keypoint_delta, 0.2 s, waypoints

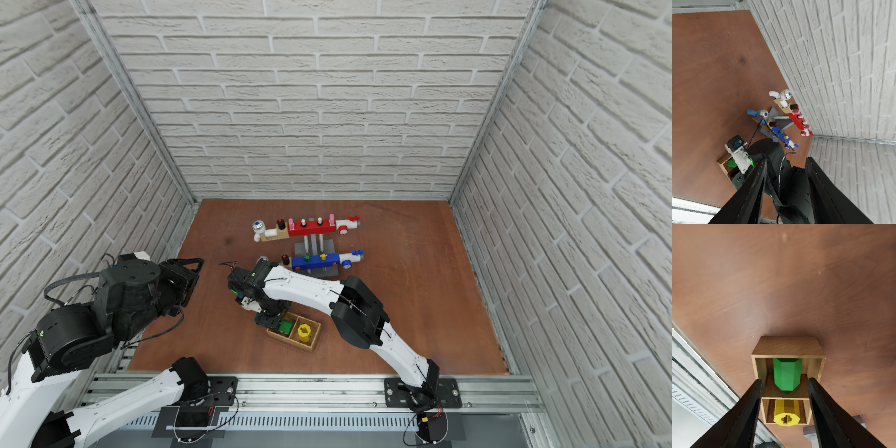R -174 820 316, 2 100 -2, 34 1 94, 45. L -314 541 320, 16 52 84, 45 -79 41, 38. Camera 889, 0 77 64, 100 0 0

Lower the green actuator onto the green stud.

R500500500502500504498500496 L501502500500497503496504498
